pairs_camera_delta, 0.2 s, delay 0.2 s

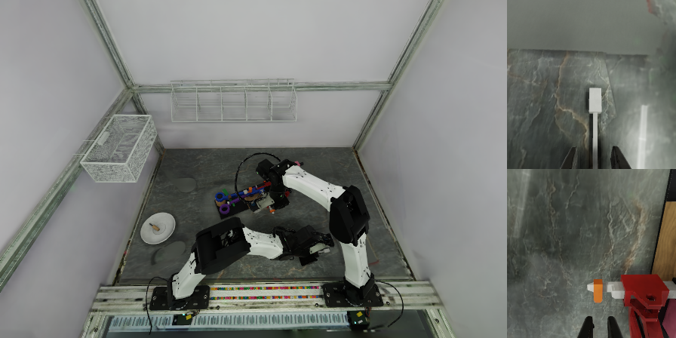R 87 156 873, -3 62 78, -41 -72 56, 12. L 248 329 821, 69 33 64, 21 76 -62, 27. Camera 871, 1 -64 -77

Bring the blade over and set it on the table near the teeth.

R: position x=+0 y=+0 z=+0 rotation rx=+0.0 ry=+0.1 rz=+0.0 grip=+1 | L: position x=+15 y=+3 z=+7 rotation rx=+0.0 ry=+1.8 rz=-1.0 grip=+1
